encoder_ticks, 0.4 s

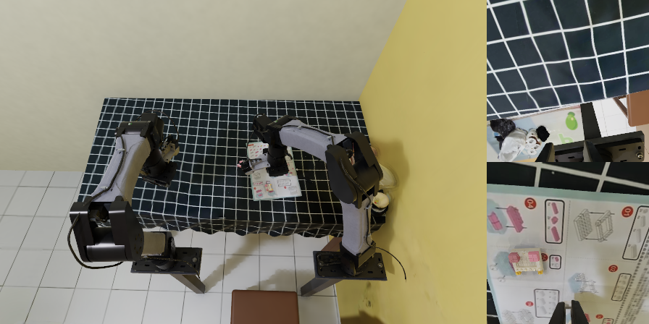R joints 37 115 85 -60 1 -65, 297 -55 44, 0 -1 -100, 98 21 -1, 6. L joints 3 74 63 -78 1 18, 201 293 137, -1 0 -100, -25 -97 0, 25. Camera -174 30 879, 52 2 -85, 3 -100 -1
2470,3356,3020,1360,2059,1306,6,2077,2895,2762,1160,2054,2248,25

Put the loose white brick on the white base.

2503,3302,2969,1356,2058,1322,4,2077,2895,2762,1160,2054,2248,26
